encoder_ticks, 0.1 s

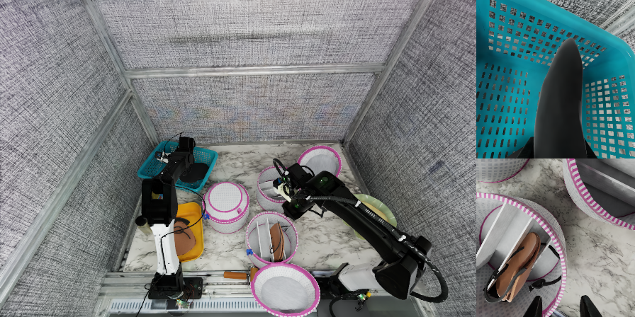R joints 37 82 82 -77 -3 -2, 223 -131 198, 14 16 -98, 61 -79 -4, 28. L joints -1 124 99 -29 -39 -76, 539 401 114, 46 61 -64, 88 -20 44, 32. Camera -104 47 903, 64 2 -77, 0 -100 -2
2466,2986,2976,1175,2009,2028,28,2035,3464,3175,1717,1607,1181,32

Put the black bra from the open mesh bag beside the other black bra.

2466,3001,2982,1168,2019,2026,28,2027,3462,3165,1780,1613,1216,56
